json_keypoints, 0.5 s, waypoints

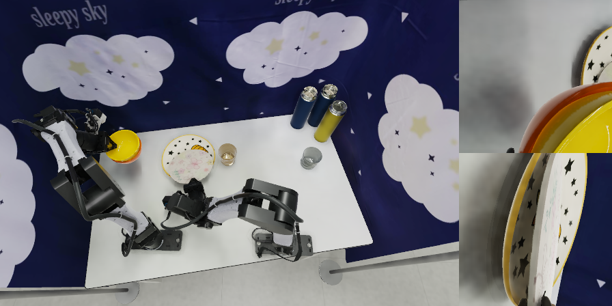R 207 103 61, 83 24 -50, 47 18 86, 7. L 287 390 173, 37 -27 -89, 0 -96 29, 15. Camera -135 -46 937, 47 2 -88, 4 -100 0
{"right": {"points": [106.7, 73.9, 121.0, 200.1, 100.2, 49.1, 213.0, 104.9, 72.7]}, "left": {"points": [243.4, 423.0, 279.5, 287.3, 373.4, 177.9, 287.3, 406.9, 167.6]}}

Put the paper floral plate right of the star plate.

{"right": {"points": [108.7, 71.4, 226.8, 202.5, 100.9, 157.3, 212.2, 104.1, 174.6]}, "left": {"points": [243.3, 423.6, 279.9, 287.0, 375.6, 177.8, 287.1, 405.7, 168.5]}}
